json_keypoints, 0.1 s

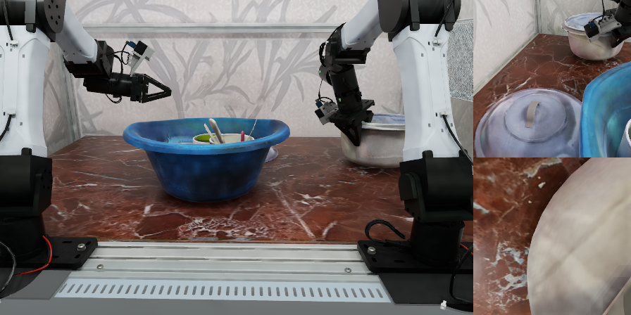R 409 -320 81, 16 -36 -92, 56 -74 38, 21. L 462 181 196, 27 -95 -17, -96 -27 1, 46. Camera -438 -30 303, 95 3 -31, 3 -100 0
{"right": {"points": [389.9, -276.7, 191.6, 397.2, -304.9, 73.4, 420.1, -335.1, 89.1]}, "left": {"points": [429.9, 294.7, 216.8, 430.7, 172.0, 196.5, 493.8, 190.0, 195.9]}}

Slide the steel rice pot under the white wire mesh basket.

{"right": {"points": [358.9, -293.6, 222.4, 378.5, -330.9, 109.5, 387.2, -346.7, 118.1]}, "left": {"points": [430.1, 294.5, 216.6, 430.2, 171.6, 196.2, 494.4, 189.9, 195.6]}}
